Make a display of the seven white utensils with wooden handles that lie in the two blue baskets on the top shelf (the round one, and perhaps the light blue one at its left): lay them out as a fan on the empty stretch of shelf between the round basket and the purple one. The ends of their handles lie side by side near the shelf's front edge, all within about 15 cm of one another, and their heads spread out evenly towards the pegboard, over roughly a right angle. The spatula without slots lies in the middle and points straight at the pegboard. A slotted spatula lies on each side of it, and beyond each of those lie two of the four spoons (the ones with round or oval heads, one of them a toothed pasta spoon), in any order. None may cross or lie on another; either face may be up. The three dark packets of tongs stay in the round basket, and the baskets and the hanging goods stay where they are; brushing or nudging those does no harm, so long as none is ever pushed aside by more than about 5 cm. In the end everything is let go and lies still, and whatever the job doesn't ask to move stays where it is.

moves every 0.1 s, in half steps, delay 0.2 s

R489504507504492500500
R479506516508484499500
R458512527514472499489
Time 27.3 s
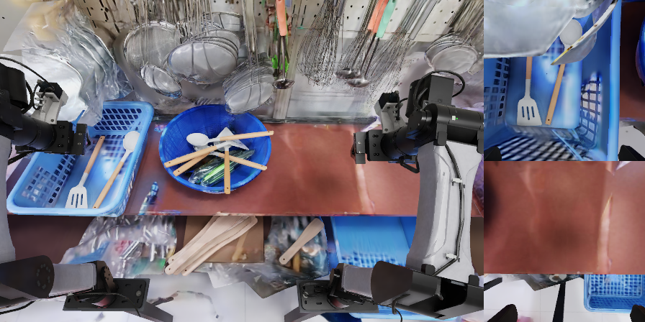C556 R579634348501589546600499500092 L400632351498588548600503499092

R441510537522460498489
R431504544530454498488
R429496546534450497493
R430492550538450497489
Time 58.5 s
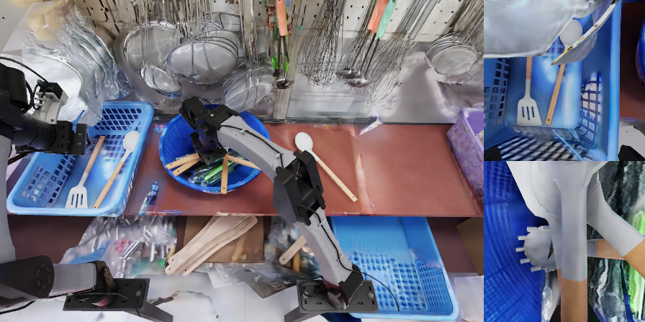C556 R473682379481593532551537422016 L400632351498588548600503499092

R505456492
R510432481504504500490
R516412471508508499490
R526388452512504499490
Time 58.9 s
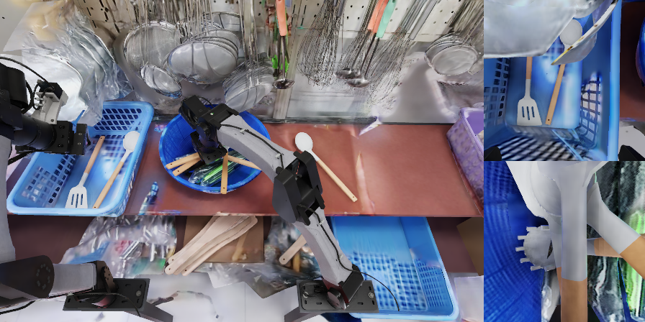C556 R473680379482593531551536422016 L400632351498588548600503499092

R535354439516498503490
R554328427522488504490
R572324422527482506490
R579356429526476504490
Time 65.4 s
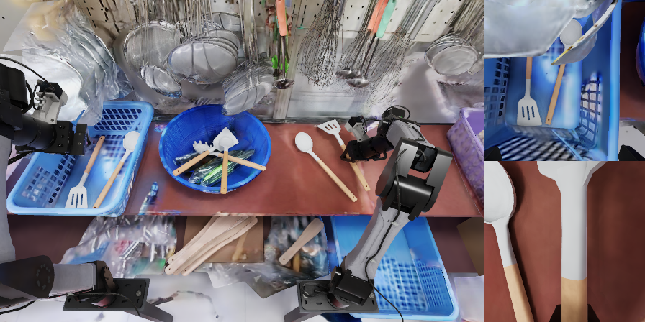C556 R591698388465589530592526528016 L400632351498588548600503499092

R486524503501498514490
R484520501501500516490
R484516497499500516490
R484514495497500516490
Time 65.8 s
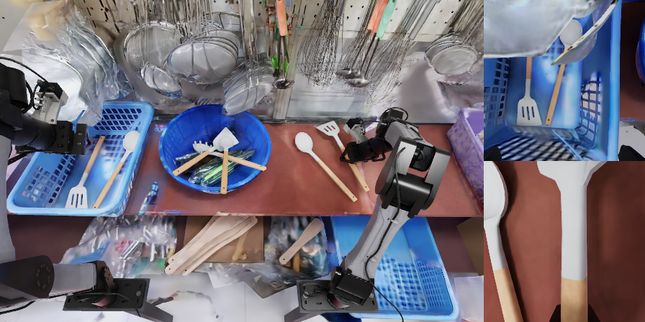C556 R592701389465589530592526529016 L400632351498588548600503499092

R481514493497500516490
R481514493497500516490
R481512493497500516490
R483512493497500516490
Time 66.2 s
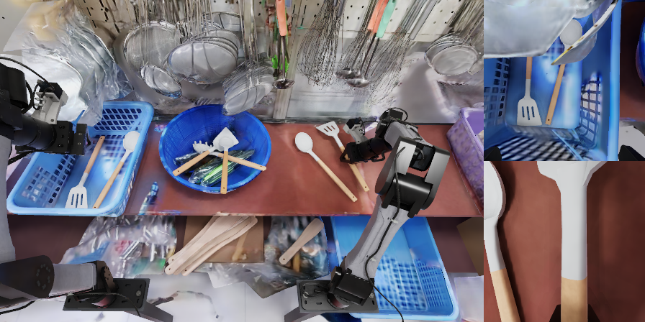C556 R592701389465589530592526529016 L400632351498588548600503499092

R483512493497500516490
R483512493497500516490
R482512495497500516490
R481512493497500516490
R482510495499500516490
R482504495499500516490
R484504495499500514490
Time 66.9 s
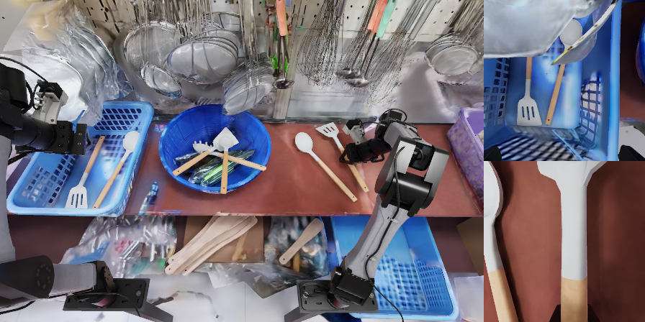C556 R592702389465589530592526529016 L400632351498588548600503499092

R484504495499500514490
R484504495499500514490
R484504495499500514490
R484504495499500514490
R484504495499500514490
R486504495499500512490
R490504495499500510490
R494502495498500506490
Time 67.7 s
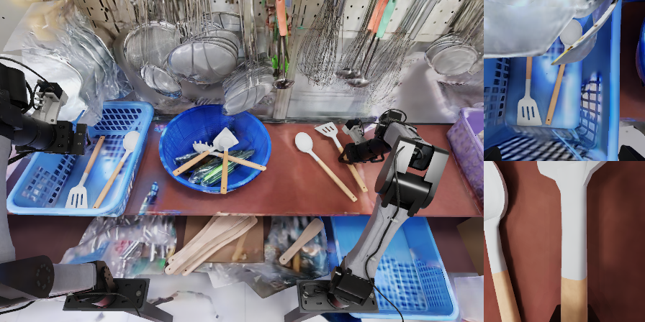C556 R591702389463588530591528530016 L400632351498588548600503499092

R498502496
R500502496
R500502496
R500502496
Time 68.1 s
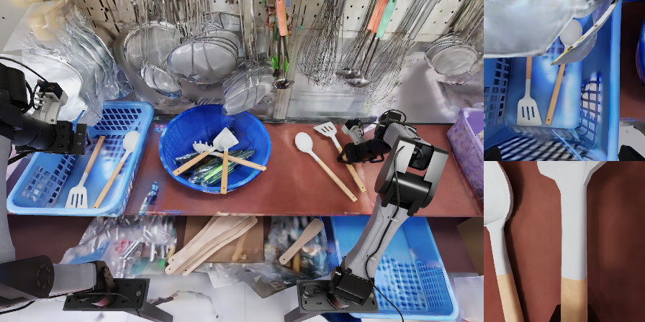C556 R590703389460587530590531530016 L400632351498588548600503499092

R500502496
R500502496
R500502496
R498502496
R500502496
R498500496
R498502496
R497504492
R495506488
R495508482
R494510480498500502490
R497504486
R499498490
R499498492500500498522
